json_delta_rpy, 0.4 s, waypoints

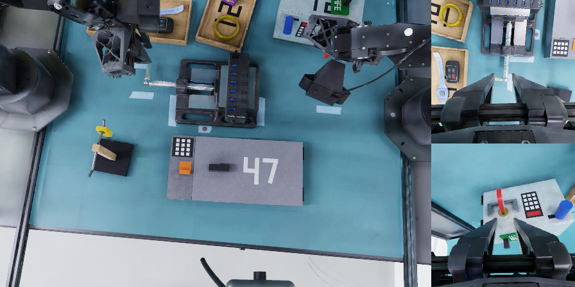R 128 -216 128, 49 -10 -86, 30 95 7, 25. L 41 163 183, 4 -42 -91, -100 -8 -1, 25. Camera -250 14 790, 20 1 -98, 8 -100 1

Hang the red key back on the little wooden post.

{"right": {"position": {"x": -1.2, "y": -10.1, "z": -10.0}, "rotation": {"roll": -4.8, "pitch": -2.3, "yaw": 10.1}, "grip": 0.34}, "left": {"position": {"x": 0.0, "y": 0.0, "z": 0.1}, "rotation": {"roll": 0.4, "pitch": 0.5, "yaw": -0.1}, "grip": 0.34}}
